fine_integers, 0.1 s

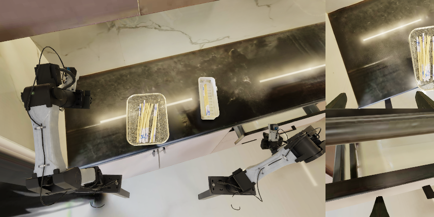R 283 -561 -61, 82 3 -58, 8 -99 7, 0. L 278 349 313, 45 -3 -89, -3 -100 1, 92. Camera -110 11 996, 46 1 -89, 1 -100 0
28270,-56097,-6086,27668,1630,14344,0,27810,34920,31321,30340,-374,7294,9220

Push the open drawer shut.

31648,-52968,-6879,28127,2264,15895,0,27820,34922,31350,30336,-373,7316,9220
